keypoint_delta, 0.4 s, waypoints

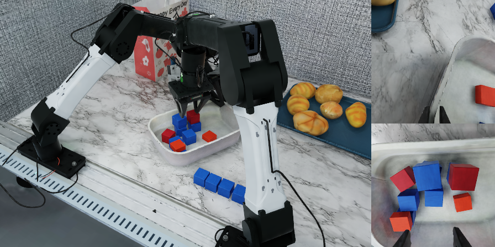R 9 541 704, -6 100 5, 89 3 46, 44. L 113 594 817, 51 63 -59, -57 -26 -78, 12. Camera 658, 0 64 77, 100 0 0

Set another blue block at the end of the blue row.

R499590500509502500509498500 L500500500506502508495497493
